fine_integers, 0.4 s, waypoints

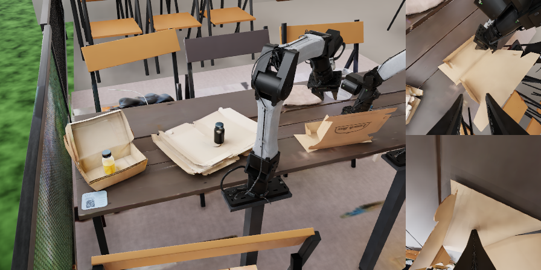R 207 -182 16, 1 26 -97, -93 -35 -10, 0. L 165 -19 224, 7 -45 -89, -68 -67 29, 40. Camera -747 732 831, 78 -25 -57, -31 -95 0
20710,-18196,1595,-24063,16387,2051,0,16540,-1906,22372,25307,-9727,3313,3983

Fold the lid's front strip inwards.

19032,-19610,-85,-24902,16948,2233,0,11990,-6338,25470,19717,-17332,9302,4574
